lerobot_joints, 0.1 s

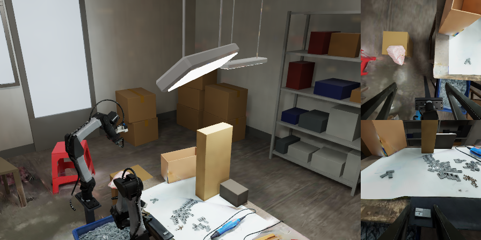R joints 85 100 26 -4 70 78, 176 -107 27, 94 -1 -33, -1 -100 -1, 45. L joints 12 77 97 -83 6 12, 276 354 296, 46 0 -89, -2 -100 -1, 93. Camera -526 -1172 1089, 62 70 -35, 75 -67 0
{"right_j1.pos": 85.4, "right_j2.pos": 100.3, "right_j3.pos": 25.9, "right_j4.pos": -4.0, "right_j5.pos": 70.1, "right_j6.pos": 78.3, "right_grip.pos": 48, "left_j1.pos": 12.4, "left_j2.pos": 77.1, "left_j3.pos": 97.2, "left_j4.pos": -83.4, "left_j5.pos": 5.7, "left_j6.pos": 12.3, "left_grip.pos": 100}

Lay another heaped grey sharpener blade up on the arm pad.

{"right_j1.pos": 85.3, "right_j2.pos": 100.5, "right_j3.pos": 26.3, "right_j4.pos": -5.6, "right_j5.pos": 70.8, "right_j6.pos": 79.5, "right_grip.pos": 49, "left_j1.pos": 12.4, "left_j2.pos": 77.1, "left_j3.pos": 97.2, "left_j4.pos": -83.4, "left_j5.pos": 5.7, "left_j6.pos": 12.3, "left_grip.pos": 100}
